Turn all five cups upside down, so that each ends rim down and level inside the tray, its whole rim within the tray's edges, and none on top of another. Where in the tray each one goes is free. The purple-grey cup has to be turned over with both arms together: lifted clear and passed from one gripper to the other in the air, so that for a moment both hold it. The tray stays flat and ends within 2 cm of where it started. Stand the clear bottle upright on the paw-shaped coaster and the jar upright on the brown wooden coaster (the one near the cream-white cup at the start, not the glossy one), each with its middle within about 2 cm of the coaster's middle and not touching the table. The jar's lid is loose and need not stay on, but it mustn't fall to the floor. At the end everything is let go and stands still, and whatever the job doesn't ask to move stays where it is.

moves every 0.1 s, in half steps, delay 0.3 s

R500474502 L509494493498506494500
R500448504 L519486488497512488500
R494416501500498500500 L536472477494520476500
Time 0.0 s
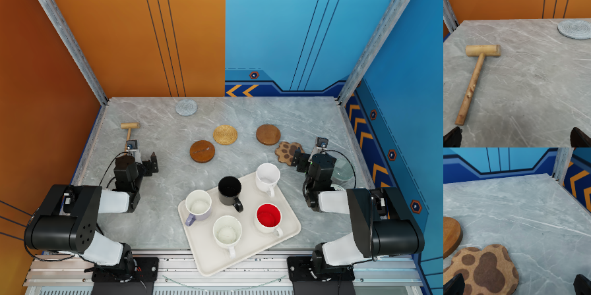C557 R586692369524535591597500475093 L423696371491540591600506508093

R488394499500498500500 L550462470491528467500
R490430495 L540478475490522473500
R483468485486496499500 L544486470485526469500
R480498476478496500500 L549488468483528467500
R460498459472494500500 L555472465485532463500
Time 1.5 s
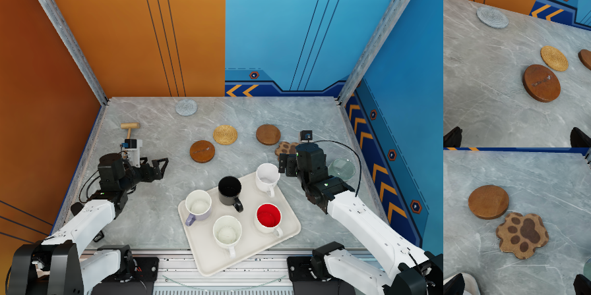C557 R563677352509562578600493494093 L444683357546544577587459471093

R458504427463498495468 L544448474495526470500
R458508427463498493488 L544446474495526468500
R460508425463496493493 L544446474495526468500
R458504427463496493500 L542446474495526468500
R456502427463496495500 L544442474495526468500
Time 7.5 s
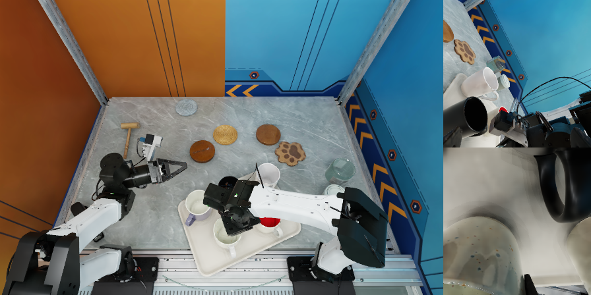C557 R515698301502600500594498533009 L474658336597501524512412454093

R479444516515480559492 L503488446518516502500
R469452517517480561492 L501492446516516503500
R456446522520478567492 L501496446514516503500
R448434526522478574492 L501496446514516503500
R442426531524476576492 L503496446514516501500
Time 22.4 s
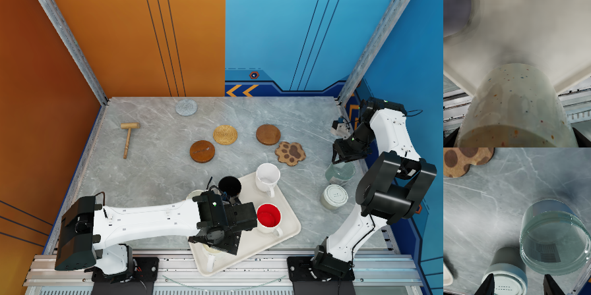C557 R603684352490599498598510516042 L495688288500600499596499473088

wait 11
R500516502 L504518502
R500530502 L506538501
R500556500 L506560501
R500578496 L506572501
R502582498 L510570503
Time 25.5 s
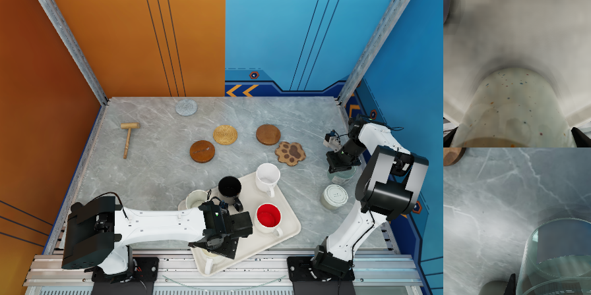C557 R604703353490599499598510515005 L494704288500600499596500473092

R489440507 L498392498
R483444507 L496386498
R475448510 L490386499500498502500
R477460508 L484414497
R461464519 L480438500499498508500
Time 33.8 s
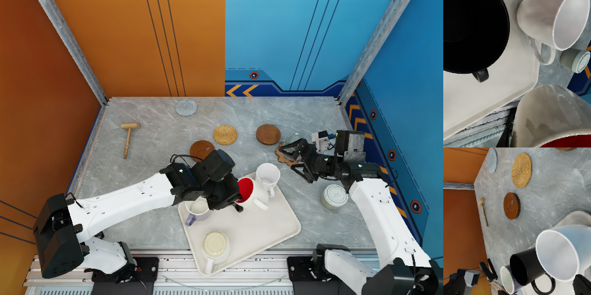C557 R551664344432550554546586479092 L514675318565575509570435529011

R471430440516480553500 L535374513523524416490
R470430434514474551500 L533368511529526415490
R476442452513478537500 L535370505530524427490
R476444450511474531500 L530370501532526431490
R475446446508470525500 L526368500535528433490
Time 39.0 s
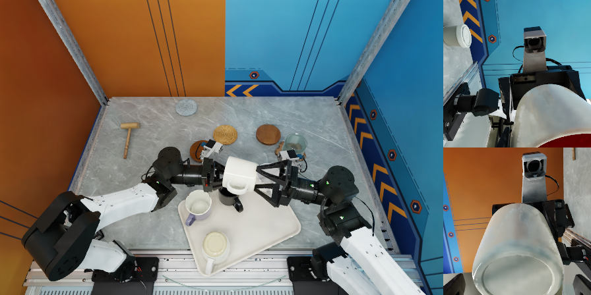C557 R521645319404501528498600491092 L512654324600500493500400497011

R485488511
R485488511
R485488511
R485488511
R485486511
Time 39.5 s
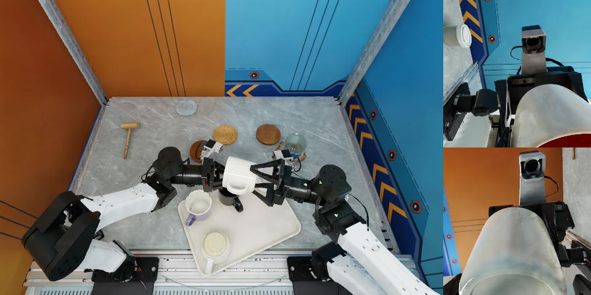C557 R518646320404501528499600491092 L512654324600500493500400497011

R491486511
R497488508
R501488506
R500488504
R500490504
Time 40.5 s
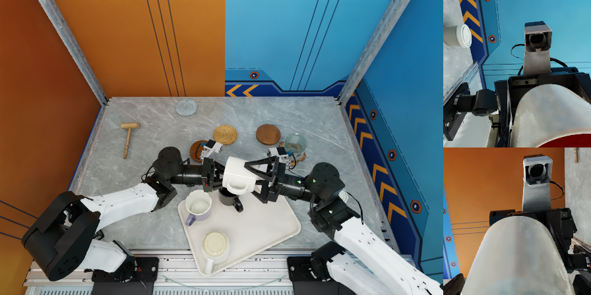C557 R515645322404500529498600492092 L512654324600500493500400497011

R500500500500498498460
R500500500500498500460
R500502500500498500460
R500502500500500500460
L500502500500502500520
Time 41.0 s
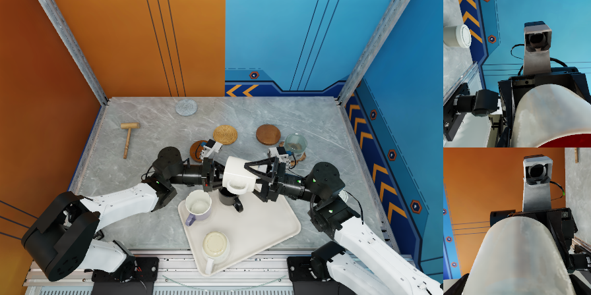C557 R515645322404501529498600492081 L512654325600500494500400497011

L500502500500500500520
L502502500500500502516
R502496500 L500512498
R502496498 L500514498496500504500
R502496498 L500514500494500504500
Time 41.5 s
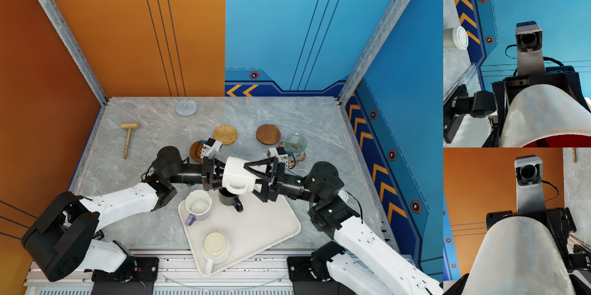C557 R515645322404501529499600490081 L513652325600499494498400495030

R500496498 L474512502
R502496498 L448512504496500504500
R502496498 L422514509506496503500
L408518508514496505500
L420524501517498507500
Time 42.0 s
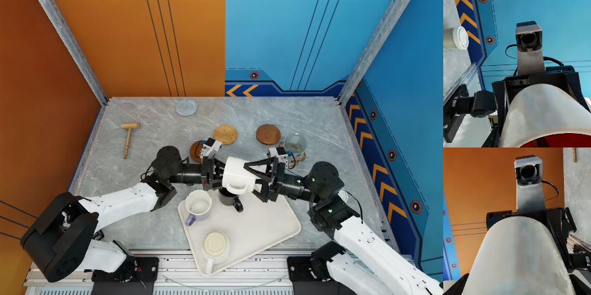C557 R515645322404501529498600491081 L510652325600499494499400495030

R500506500 L436530499525498508500
L450546500527496512500
R504504498503496494490 L453554508531492513540
R506508498505494486490 L453552512535488513540
R510512495506490479490 L453550512537488513540
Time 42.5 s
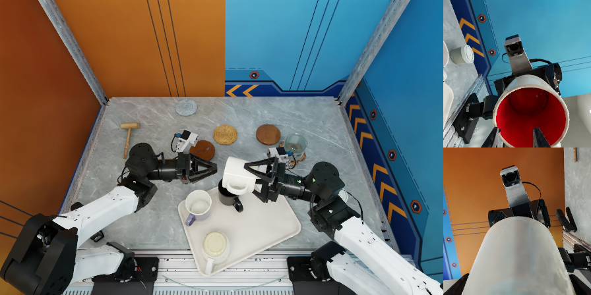C557 R515645322404501529498600491081 L495648329600498502499403475030

R511504493510486477490 L453548512539488513524
R513498489514482477490 L453548514539488513515
R513502485512480475490 L453548514539488513500
R513510483510478471490 L453546514539488513500
R512518481509476469490 L455544512539488511500
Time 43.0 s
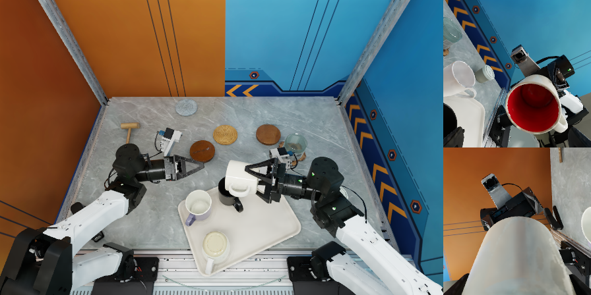C557 R517648322404511526510599492081 L485650333599501513507416447092

R516522479509474465490 L455542512541488511500
R520526474509472463490 L455538510543488508500
R521528468509470461490 L470530505531492507500
R525530464507466459490 L486528499516498505500
R527534462506466457490 L498528494
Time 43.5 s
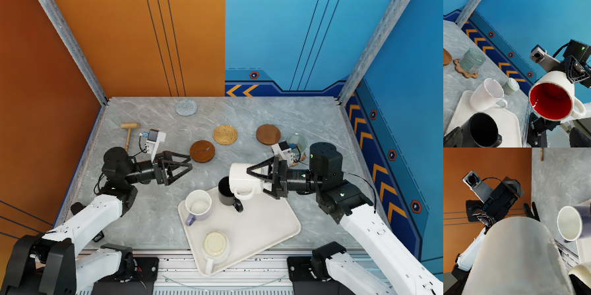C557 R521651322407532518533594501081 L475654338597500526520438424092

R531536463506468455490 L498530494
R533538459506468453490 L498534496490502503500
R535536459504468453490 L498536496488502503500
R533534461502468452490 L498532498488502501500
R533534461502468452490 L498524500488500501500
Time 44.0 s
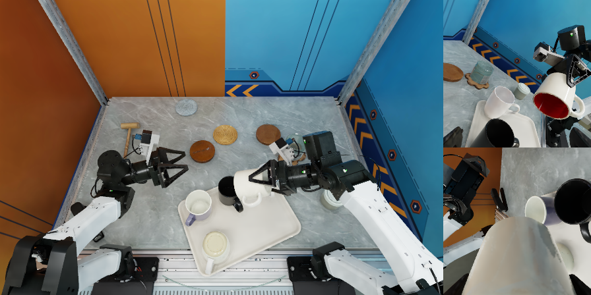C557 R525656320416554508554583514081 L474653338597498526521446419092

R533534459500468452490 L498512500492500501500
R535534459500470452490
R537532461498472452490
R537532463498472452490
R539530465498474450490
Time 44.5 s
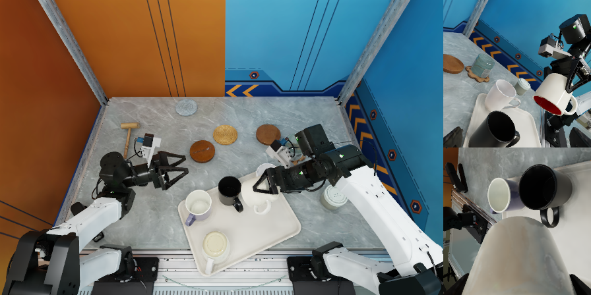C557 R531662317435576502573561530081 L474657337597501525521442422092

R541530464498474450490
R543530464498474448490 L500496500
R545530466498476448490 L500496500
R538522471495484460490 L500496500
R538518473495486462490 L500496500
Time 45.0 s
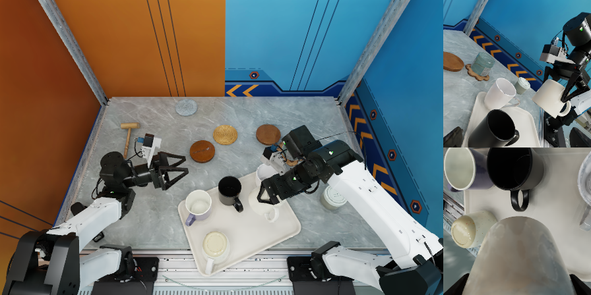C557 R535668314459591499581536546081 L474658337597501525521441422092

R536516473495486464490 L500496500
R534516471495484462490
R530512471492490471490
R532512473492492471490
R534512473492492471490
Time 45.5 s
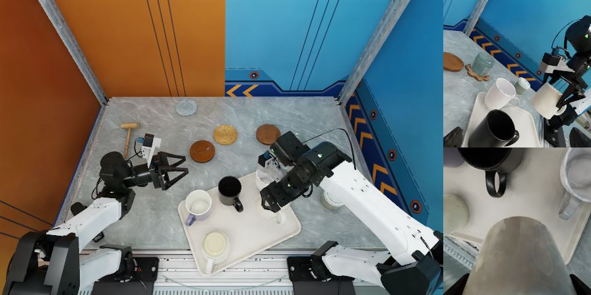C557 R539672313478598501581517556081 L474657337597501525521441422092

R536516471491490467490
R538518469491490465490
R536516471490492471490
R534512471488496475490
R534512471486500479490
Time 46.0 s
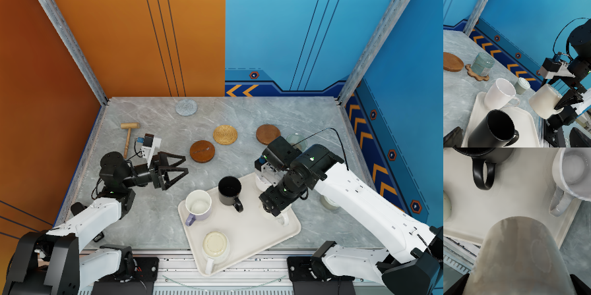C557 R540673313489599505579506561081 L474657337597501525521441422092

R532512469484500481490
R530510469483500483490
R527510468483500483490
R526510470485500485490
R520506476487500489490
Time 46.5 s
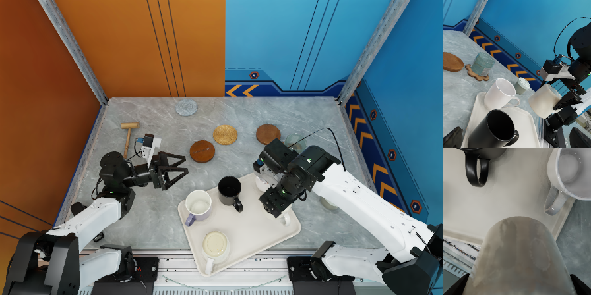C557 R541673313493600506578502563081 L474657337597501525521441422092

R516504481491500491490
R511502487494500495490
R505502494
hold
hold
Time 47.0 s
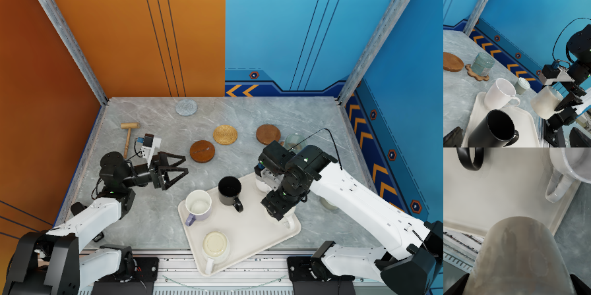C557 R544674310498600500578501563081 L474657337597501525521441422092

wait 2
R498518502
R498534502
R496560504
R491572511
R487552515506500505490
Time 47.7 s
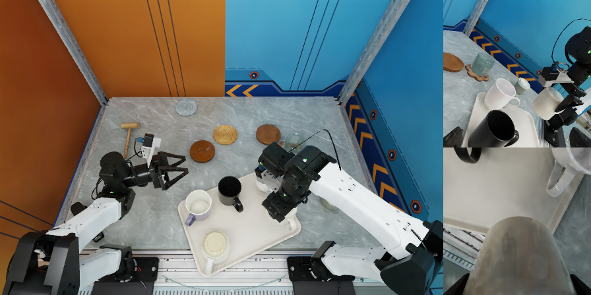C557 R545677308501600497578501563081 L474657337597501525521441422092

R484552519509500507490
R482560522511500509490
R485550517509500507490
R487548515506500505490
R484544519509500507490
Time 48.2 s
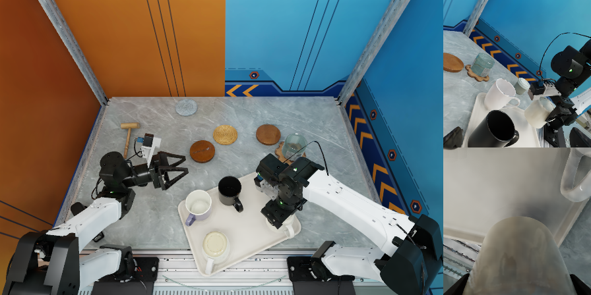C557 R546692307502600496578501563081 L474657337597501525521441422092

R485546517509500507490
R487544515506500505490
R487532515506500505490
R485524515509500507490
R489522513506500505490
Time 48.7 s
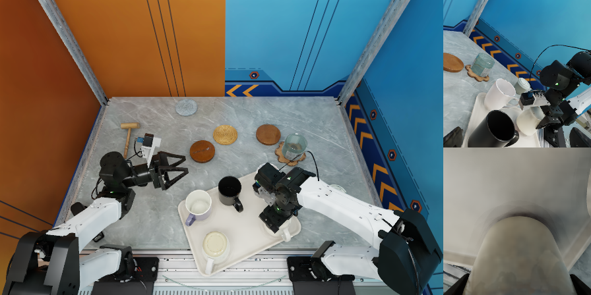C557 R546701307502600496578501563081 L474657337597501525521441422092

R489526513506500505490
R489524513506500505514
R487524513506500505513
R487522515506500505512
R487510513504500504500
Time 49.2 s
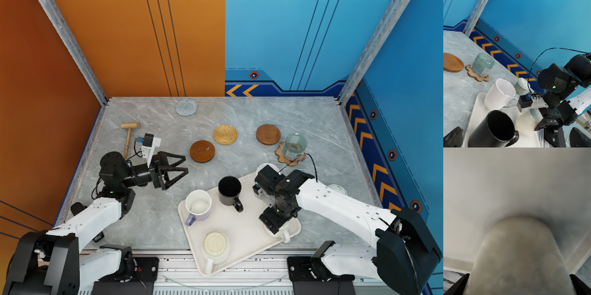C557 R546702307502600496578501563081 L474657337597501525521441422092

R491504511
R493504507
R495476506
R495448506
R489414511
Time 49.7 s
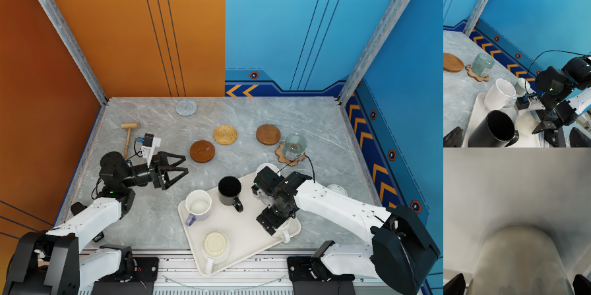C557 R545705309500600498578501563092 L474657337597501525521441422092

R485394515
R481404518
R480426520
R468454529493500493460
R459470540493500493460
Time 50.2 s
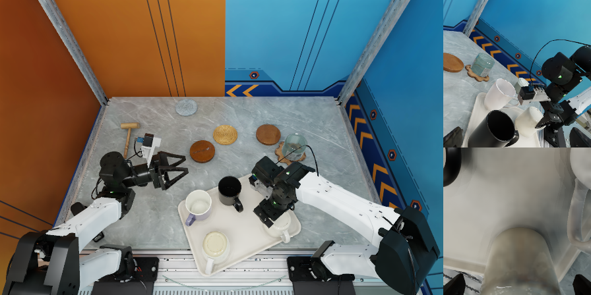C557 R540691314496600502578501563092 L474657337597501525521441422092

R450472548498502494468
R463476539500502496489
R461476541500502496494
R458476544
R448476553
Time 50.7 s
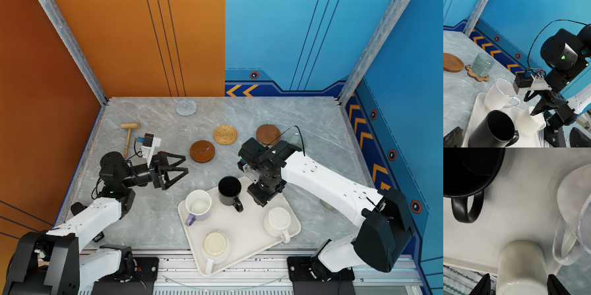C557 R531685323498600501577501564043 L474657337597501525521441422092

R459480542
R469482533500502496500
R478482524
R476484526
R480488522
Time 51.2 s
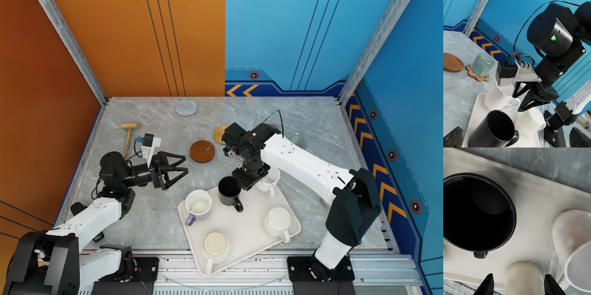C557 R521682333499600501577500563043 L474657337597501525521441422092

R485490517
R489490511
R491490509
R493492509
R493492509499502494500
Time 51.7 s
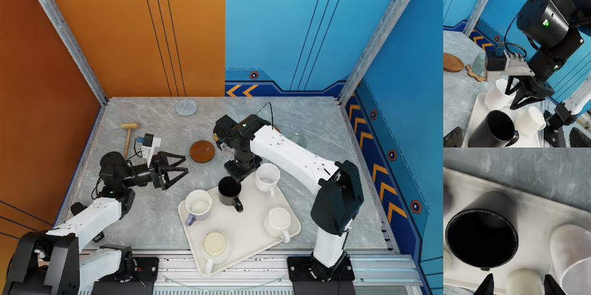C557 R516680338499600501577500563043 L474657337597501525521441422092

R493492511
R495494508
R498494504
R504496500
R504496498
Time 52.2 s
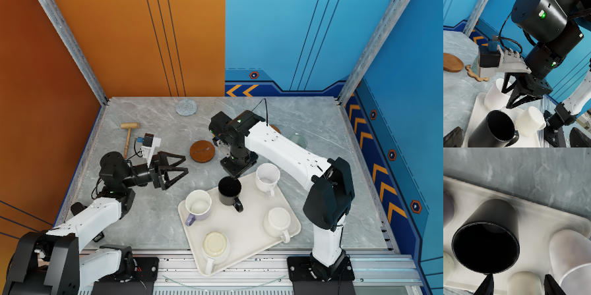C557 R513679340500600502577499563043 L474657337597501525521441422092

R502496500
R502496500
R502496500
hold
hold
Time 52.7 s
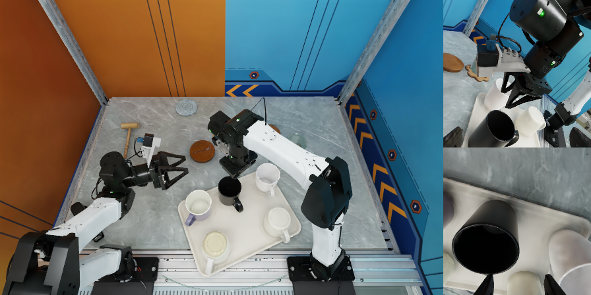C557 R514679341501600501578498563043 L474657337597501525521441422092

hold
hold
hold
R498514500
R498530502
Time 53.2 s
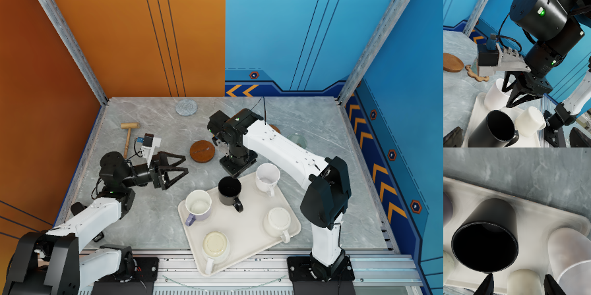C557 R514679340502600501578498563043 L474657337597501525521441422092

R500556500
R500576500
R498578502
R493572509504500506500
R491560511507500507500
R493550509507500507500
R493538509504500506500
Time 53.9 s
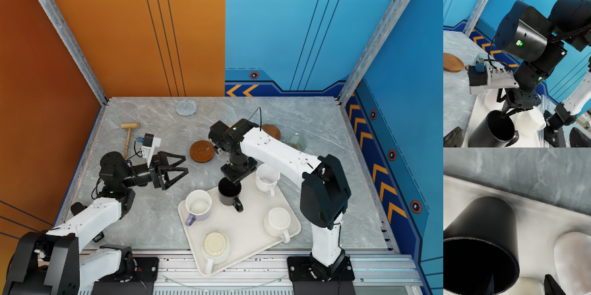C557 R515692339505600498578498563043 L474657337597501525521441422092

R495528506504500506500
R494518504504500504460
R498516502502498502460
R500510500500500502480
R500510500500500502493
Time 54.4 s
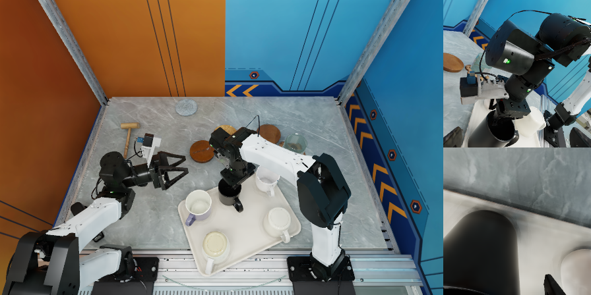C557 R514698340503600500578498563020 L474657337597501525521441422092

R500510500500498502493
R500510500500498502493
R498484502502498504493
R498458502
R498430502504500506493
R496400504507500507493
R496380502507500509493
R502398498505500508493
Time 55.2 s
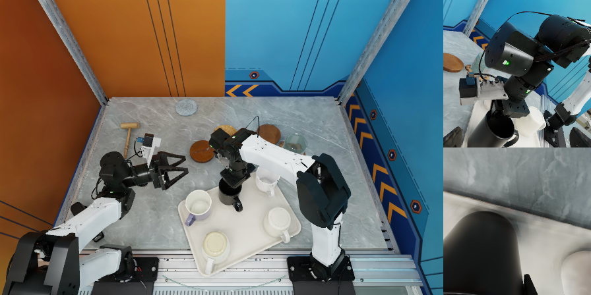C557 R514696340503600501578497563008 L474657337597501525521441422092

R507396489505498510493
R511390483503498514493
R509380483505500518493
R502388482506498528493
R500408478505498536493
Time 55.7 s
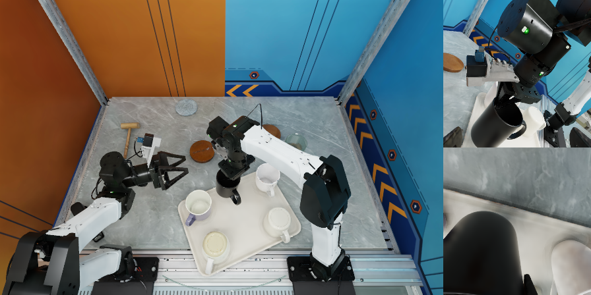C557 R513684341502600502578497562008 L474657337597501525521441422092

R500434472504498546493 L501502492500502500500
R497454470503498554493 L500502482500506500500
R488462471503496562493 L501504466500512500500
R470460480508494570493 L502508452500516500500
R459454487510494575493 L501514442498520500500
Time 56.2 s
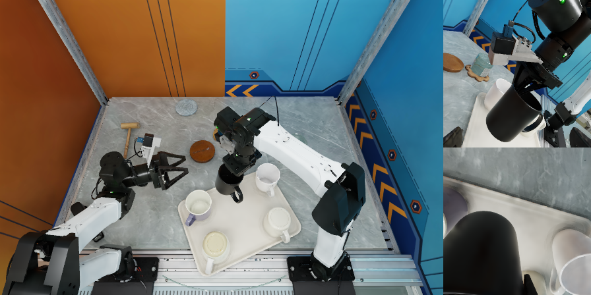C557 R515674337488599503579508561008 L474657337597501525521441422092

R453450490513492577493 L503520438496520500500
R451446492513492579493 L503520438496522500500
R449442492515492581493 L503520438494522501500
R449440492515492581493 L505520443494520501500
R449434492517490583493 L508518447494518501500
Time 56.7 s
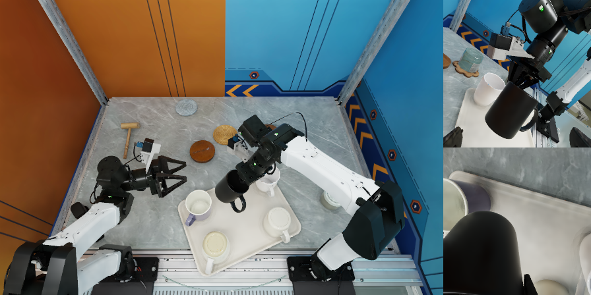C557 R516677331459591501574533559008 L474657329599500516513443419092

R449428494517492585493 L510518455494516501500
R449424494517492585493 L511518461494514501500
R451420494517492585493 L511518465492512501500
R451414494519490587493 L511518469492512501500
R453412494521490587493 L514516471494510501500
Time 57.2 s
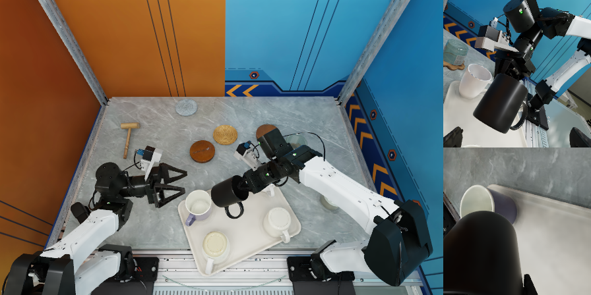C557 R514680327430571502559557557008 L475658322600500507505444418092

R455408494523490586493 L516516473494510501500
R459402493525488588493 L518516474494508501500
R463396495527488586493 L520514478494506501500
R470390501530488572493 L515514483494504501500
R474388500531486562493 L515514487
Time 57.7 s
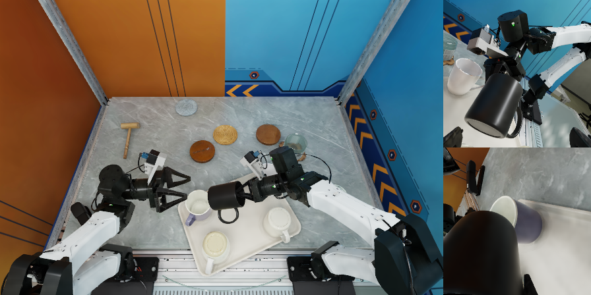C557 R510683323410543505539576553008 L478658318600500500500443418092

R480396498533486553493 L515514491
R487412489528486548493 L517514491
R493422485526488544493 L517514491
R493422485528488542493 L517514493496498500500
R493422489529490536493 L511514493
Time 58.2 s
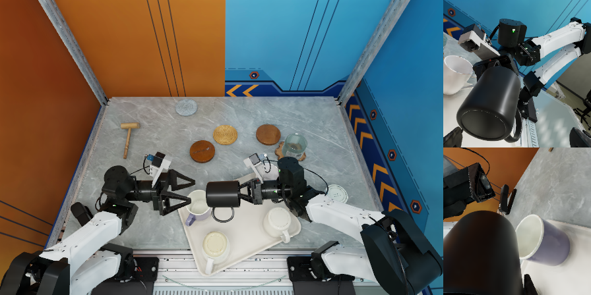C557 R507678323402521506521581555008 L481658316600500497498443418092

R495422492531490530493 L506514496
R498426494530492524493 L502516498494498502500
R498436494528492520493 L502516498494498502500
R499444494525492516493 L502516496494498502500
R499448494523494516493 L502516496494498502500
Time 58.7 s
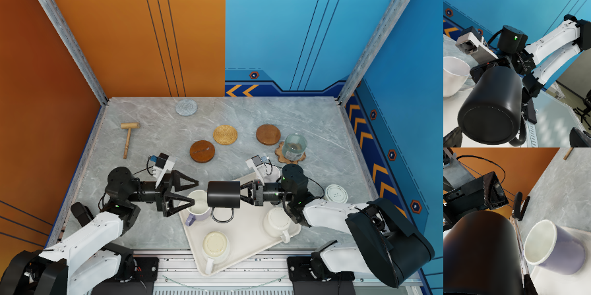C557 R507675322401510505511582555008 L482658315600500497498443418092

R499452494523494514493 L502516496
R500458496521496512493 L502510496
R500468500517498509493 L500506498
R500476502513500507493
R500486504506502503493
